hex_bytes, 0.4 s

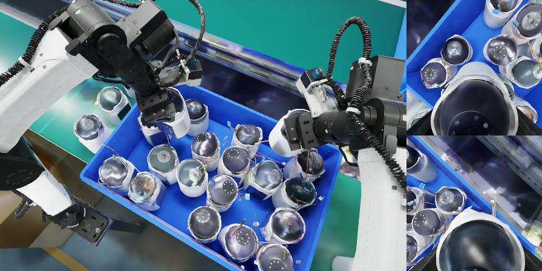R 227 463 240, -10 88 46, 96 -3 27, 84. L -89 460 302, 28 95 11, 28 3 -96, 85. Camera 735, 0 90 43, 100 0 0

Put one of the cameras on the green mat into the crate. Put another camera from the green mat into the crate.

7D87F08748067D78004C58108328717EB7EB8094C3
